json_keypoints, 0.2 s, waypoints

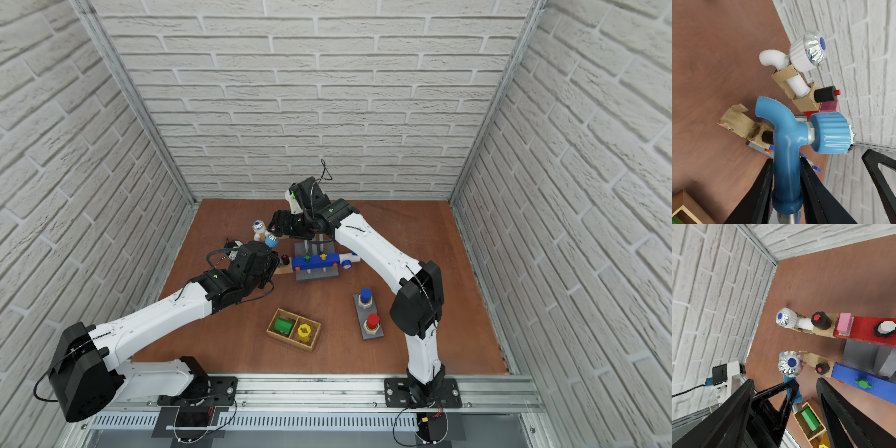R 358 87 268, 31 69 -66, 34 -72 -60, 63. L 314 121 188, 79 -15 -60, 47 -49 74, 24. Camera -140 -73 889, 64 1 -77, 1 -100 0
{"right": {"points": [321.3, 4.3, 347.2, 344.0, 116.9, 293.2, 372.1, 56.8, 243.4]}, "left": {"points": [219.7, 139.1, 259.5, 324.4, 110.2, 203.8, 303.8, 131.8, 171.4]}}

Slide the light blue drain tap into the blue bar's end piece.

{"right": {"points": [321.8, 4.9, 348.1, 344.0, 117.3, 293.1, 372.1, 56.5, 243.4]}, "left": {"points": [219.5, 130.0, 271.7, 324.1, 108.9, 215.9, 315.6, 117.9, 200.2]}}
